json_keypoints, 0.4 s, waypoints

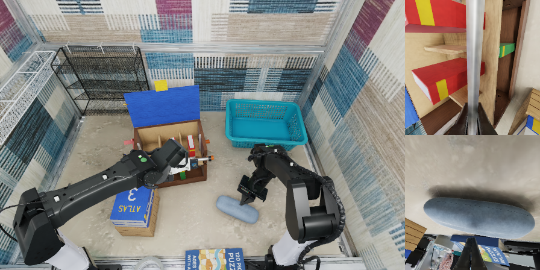R 218 -217 66, -25 38 -89, -52 -83 -21, 0. L 322 60 187, 66 2 -75, -75 -5 -66, 10. Camera -115 -61 876, 63 -1 -78, -2 -100 0
{"right": {"points": [247.9, -262.5, 172.6, 222.9, -208.5, 67.9, 212.6, -225.1, 63.7]}, "left": {"points": [242.5, 57.0, 276.4, 310.8, 59.1, 176.6, 333.1, 60.7, 196.4]}}

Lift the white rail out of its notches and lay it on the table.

{"right": {"points": [247.8, -262.2, 172.4, 222.8, -208.2, 67.7, 212.5, -224.9, 63.5]}, "left": {"points": [234.8, 64.4, 275.7, 306.6, 69.9, 179.2, 321.5, 71.0, 192.4]}}
